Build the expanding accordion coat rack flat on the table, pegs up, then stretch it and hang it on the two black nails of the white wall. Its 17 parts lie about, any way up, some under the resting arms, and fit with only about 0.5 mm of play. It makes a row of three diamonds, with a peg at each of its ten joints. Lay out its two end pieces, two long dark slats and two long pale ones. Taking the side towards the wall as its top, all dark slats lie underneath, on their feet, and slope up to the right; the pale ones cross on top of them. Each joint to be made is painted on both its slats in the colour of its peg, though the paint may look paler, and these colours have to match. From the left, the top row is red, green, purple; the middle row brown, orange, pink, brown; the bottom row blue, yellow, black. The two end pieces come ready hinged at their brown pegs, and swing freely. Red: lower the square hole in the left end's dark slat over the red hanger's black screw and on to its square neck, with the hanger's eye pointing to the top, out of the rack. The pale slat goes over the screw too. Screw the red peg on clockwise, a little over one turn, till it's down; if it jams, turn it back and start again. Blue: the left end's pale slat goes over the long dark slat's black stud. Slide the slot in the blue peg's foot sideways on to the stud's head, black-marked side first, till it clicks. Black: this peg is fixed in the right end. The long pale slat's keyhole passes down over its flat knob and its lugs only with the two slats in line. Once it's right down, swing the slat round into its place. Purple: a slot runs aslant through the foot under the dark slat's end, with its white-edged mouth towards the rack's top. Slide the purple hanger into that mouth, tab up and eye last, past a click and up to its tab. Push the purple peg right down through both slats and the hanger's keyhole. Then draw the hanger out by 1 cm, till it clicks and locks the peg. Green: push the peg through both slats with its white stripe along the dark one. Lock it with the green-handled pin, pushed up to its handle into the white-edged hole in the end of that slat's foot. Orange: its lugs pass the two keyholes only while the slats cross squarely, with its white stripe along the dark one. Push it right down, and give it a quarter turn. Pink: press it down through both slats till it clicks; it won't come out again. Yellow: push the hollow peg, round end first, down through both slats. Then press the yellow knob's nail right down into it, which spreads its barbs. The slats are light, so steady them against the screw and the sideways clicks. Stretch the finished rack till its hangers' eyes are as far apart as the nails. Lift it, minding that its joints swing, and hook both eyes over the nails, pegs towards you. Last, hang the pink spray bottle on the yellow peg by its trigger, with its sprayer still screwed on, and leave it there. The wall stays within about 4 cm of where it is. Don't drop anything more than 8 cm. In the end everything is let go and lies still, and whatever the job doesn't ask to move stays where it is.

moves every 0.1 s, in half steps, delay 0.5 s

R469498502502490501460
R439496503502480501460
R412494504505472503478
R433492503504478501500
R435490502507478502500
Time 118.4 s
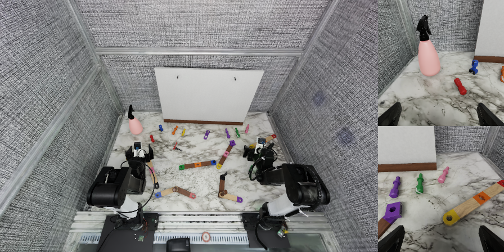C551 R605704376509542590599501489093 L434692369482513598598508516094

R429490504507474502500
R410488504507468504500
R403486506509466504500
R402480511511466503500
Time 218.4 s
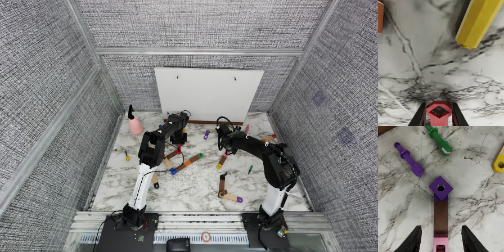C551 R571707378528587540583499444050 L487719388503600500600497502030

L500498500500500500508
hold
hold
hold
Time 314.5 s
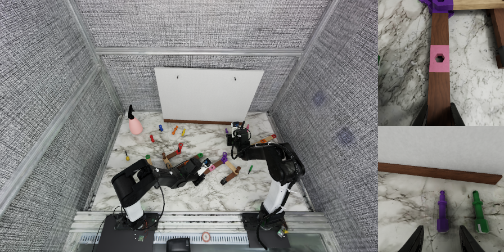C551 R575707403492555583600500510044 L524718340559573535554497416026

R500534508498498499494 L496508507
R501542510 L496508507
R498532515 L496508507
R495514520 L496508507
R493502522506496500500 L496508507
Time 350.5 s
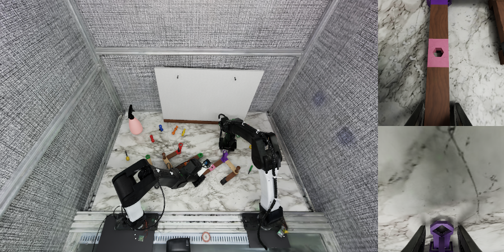C551 R565719374499599488598498480040 L523720339556575535555497417037

R500478500 L497466505501498498512
R502450501 L486442502501496498512
R502422501 L479420499501496498507
R503406497 L484396502506496492500
R505408488495512505500 L487390514507486486500
R506414484494524508500 L488388526506476482500
R508426482491538513500 L480402534501464481500
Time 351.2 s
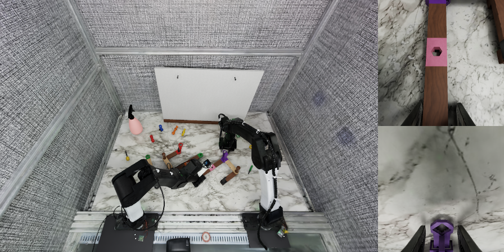C551 R564716375499599488598498480040 L522720337554577533555497416049

R506436482490546517500 L474412542499456482500
R505444478490550519500 L473416548499452482500
R504446474491550521500 L476416552501450481500
R504454468491550521500 L478418553503450481500
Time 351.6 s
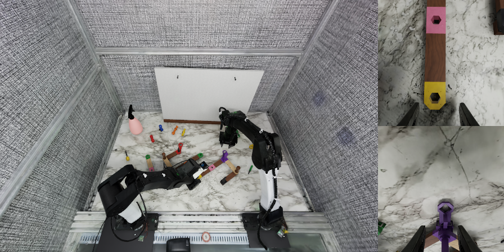C551 R564706377498599489598499478040 L513716331546584528556496417049

R508466459491552523500 L477422553503450481500
R510480452489552521500 L477424553505450480500
R509488456491552523500 L475426554505450480500
R508488465493552522500 L477428553508450482500
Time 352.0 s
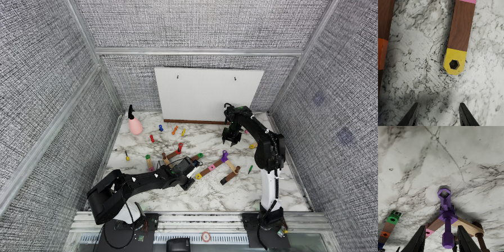C551 R565698375489598486591505460040 L502715329535590525571492430049

R506490467494550524500 L475430556508450482500
R507490469494550524500 L475432556508450482500
R507492469494550524500 L473434556508450483500
R506492467494550524500 L475438554508452483500
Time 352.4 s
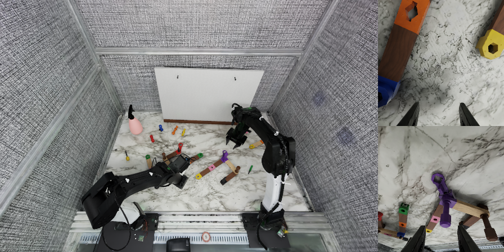C551 R567694367476596484578510439040 L491714328523595521586490450049

R504492468492550525500 L475440554509452485500
R506492467492548525500 L473444554509452485500
R507492469490548525500 L471446555511452485500
R506494467490548527500 L469450555509452487500
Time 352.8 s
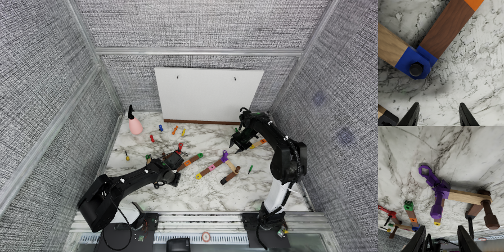C551 R569693359462592487558513419040 L479713327513598515597491476049

R506494467490548527500 L466452554510454489500
R506494466489546528500 L465454556510454489500
R506492467489544528500 L464462555508456492500
R501494479491532523500 L481466554513468493500
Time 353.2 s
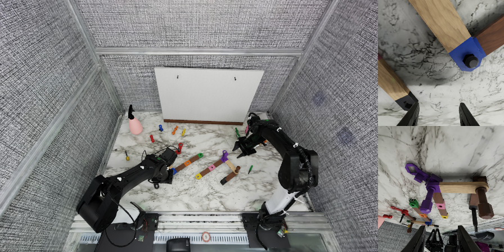C551 R570693353452587492538513409040 L471711326506599508600495497049

R501494479493528520500 L485466555516472492500
R499496482492526518500 L486466559519474493500
R501498479492524518500 L483466562519472493500
R501496481494522516500 L488468565521476495500
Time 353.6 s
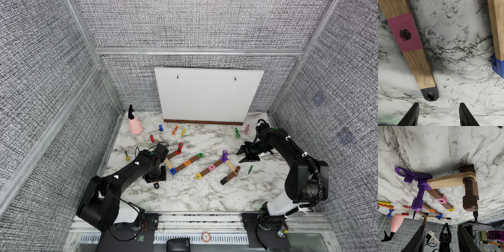C551 R572692346440580500512510401040 L460710325501600499597499524049

R500496484494520516500 L498470565525484494500
R499498482494518516500 L504470565527490493500
R501498481494518516500 L509470566529494493500
R501498481494518516500 L509470568529494493500
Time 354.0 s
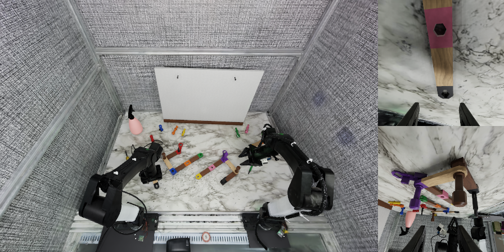C551 R573692343435575505498506400040 L455709324500600491593503537049

R501498481494518516500 L512470569531494492500
R498498486497514511500 L512472569531494492500
R496498491498510509500 L510476562529496493500
R495498495500506506500 L508484547523498494500
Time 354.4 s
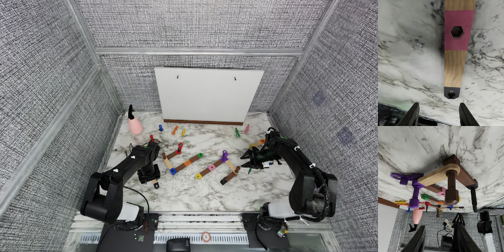C551 R574692340431572509489502401040 L454709323500599489591505540049

R495500497500504506500 L506488531517498496500
R495502495498504507500 L505492521512500497500
R495502495497502505500 L503496512506500499500
R497500497 L501498506
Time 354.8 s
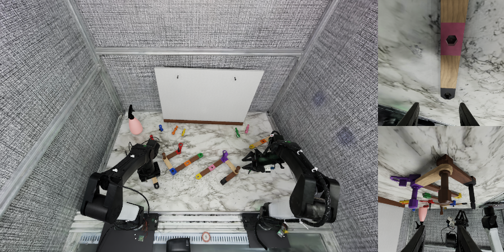C551 R574691338429569512483500402040 L454707328501600494591501542049

hold
hold
hold
hold
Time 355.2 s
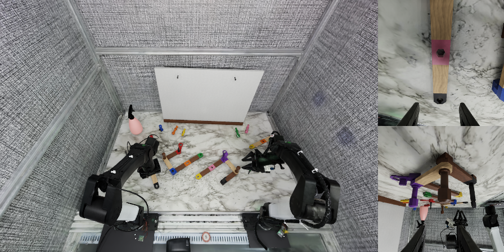C551 R574691338428568513482499402040 L455706332503600502590497543049

L501522496498502500495
L501540496498502500495
L500550492
L499554490
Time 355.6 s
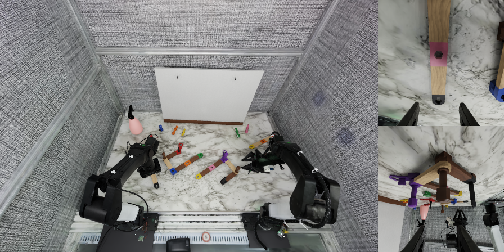C551 R574691338427567513481499402040 L455706332503600502590496543049

L500550492
L500544494
L500540492
L500534492
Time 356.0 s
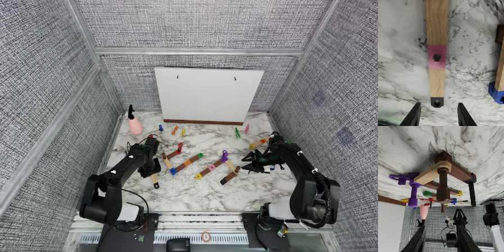C551 R574691338427567513481499402040 L455708333503600504590495543045

L499534490
L499534488494502501500
L498536486494502501500
L498532486494502501500
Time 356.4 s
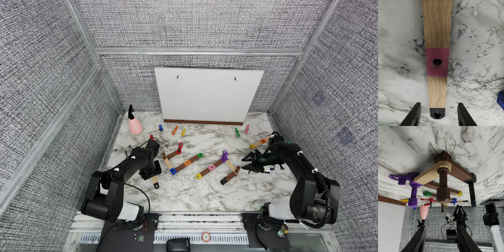C551 R574691338427567513481499402040 L455713333503600504590495543045

L498526486494502501500
L498520486494502501500
L498518486492502502500
L498518484492502502500
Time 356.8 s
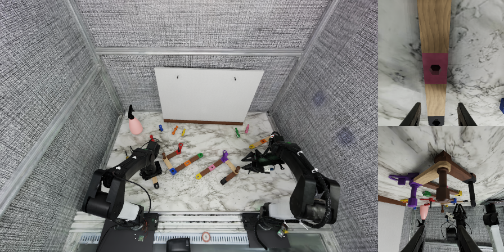C551 R574691338427567513481498402040 L455716333504600504590495543045

L498516484492502502500
L499510490
L501504496
hold
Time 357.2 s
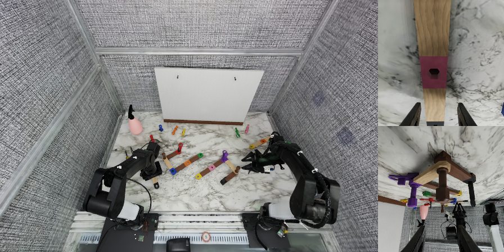C551 R574691338427567513481498402040 L455717333504600505590495543045

hold
hold
L500500500500500500460
L500500500500500500460
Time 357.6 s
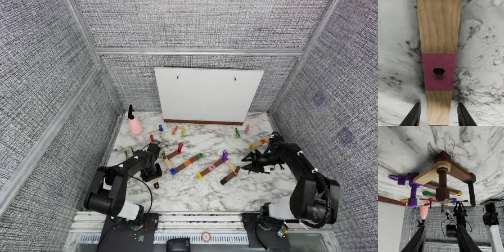C551 R574691338427567513481498402040 L455719332503600502590497543045

L500500500500500500476
L500500500500500500476
L500500500500500500476
hold
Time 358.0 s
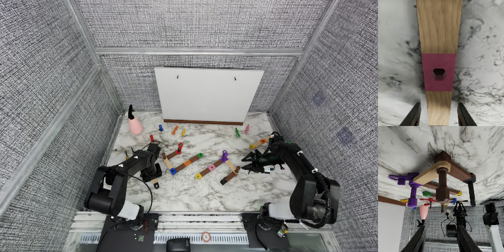C551 R574691338427567513481498402040 L455719331503600501590497543025

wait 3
L500496500500486500490
L500490500500470500490
L500488500500458500490
L500486500500450500490
L500486500500446500490
L500486502502444500490
L501486504502444500490
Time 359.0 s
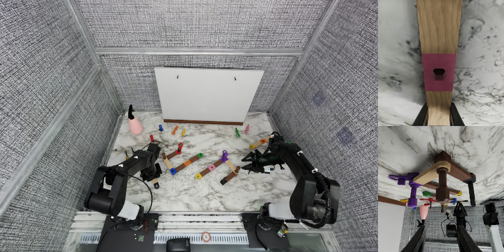C551 R574691338427567513481498402040 L455719331503600502589497546025

L501486504502444500490
L501486506502444500490
L501486506504444499490
L501486506504442499490
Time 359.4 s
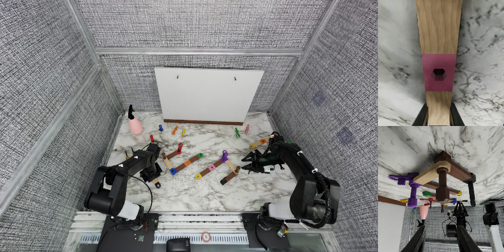C551 R574691338427567513481498402040 L455719331502600501578498563025

L501486506504442499490
L501490506504442499490
L500492508504444499490
L500496508504444501490
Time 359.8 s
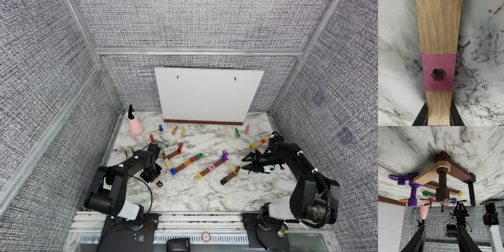C551 R574691338427567513481498402040 L455719331501600501556498583025

L500500508504444501490
L500500506504458501490
L499500504502472501490
L498500500500484502490
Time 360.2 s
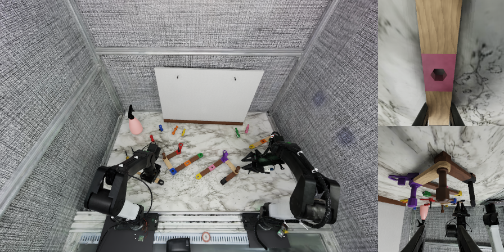C551 R574691338427568513481498402040 L456719331501600501533499594025

L498500500500490502490
hold
L497498497
L497500497
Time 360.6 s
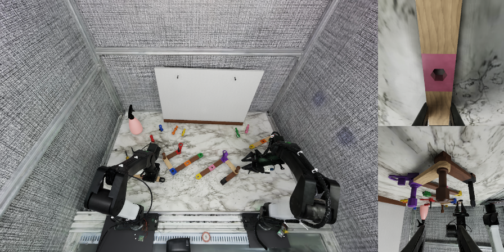C551 R574691338427568513481498402040 L456719332501600503513497599025

L497500497
L497500497
L496498499
L497500497
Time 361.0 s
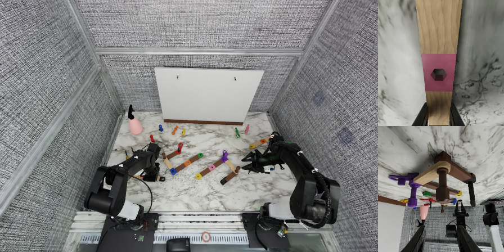C551 R574691338427568513481498402040 L456719332501600503509497600025

L498498499
L498498499
L498500499500502502526
L498500499500502502526
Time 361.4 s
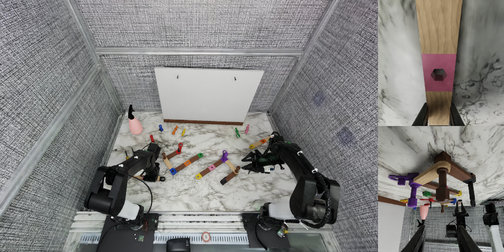C551 R574691338427568513481498402040 L456719332501600503508497600025

L500500498500502500522
hold
hold
hold
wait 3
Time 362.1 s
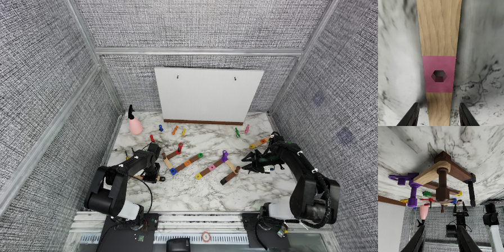C551 R574691338427568513481498402040 L456719332499600503508497600050

L502498501
L502498501
hold
hold
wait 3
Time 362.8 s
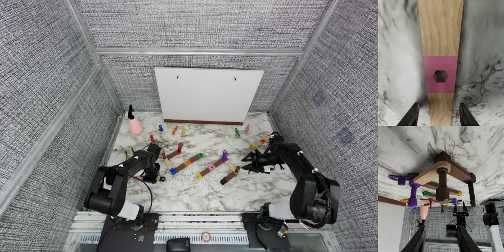C551 R574691338427568513481498402040 L456719332500600503509497600050

hold
L500472502
L500444502
L501424504500516502500
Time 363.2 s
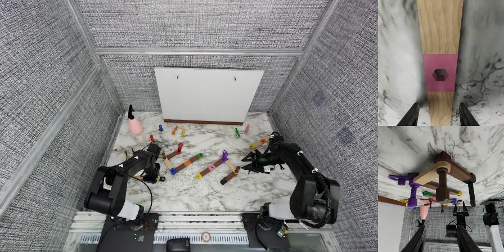C551 R574691338427568513481498402040 L456719332500600503509497600050

L501418504500532502500
L497448495497566503500
L495476489495596505500
L497494488495618505500
L500494498499630504500
L499494502500636502500
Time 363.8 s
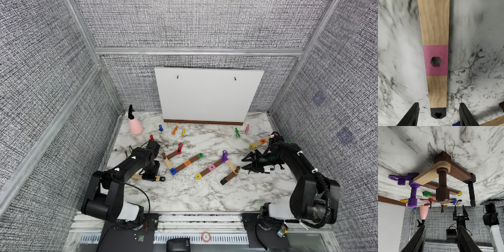C551 R574691338427568513481498402040 L457710333501600506514494599050

L500494506500638502500
L502494508502640501500
L502494510502640501500
L501494510504640501500
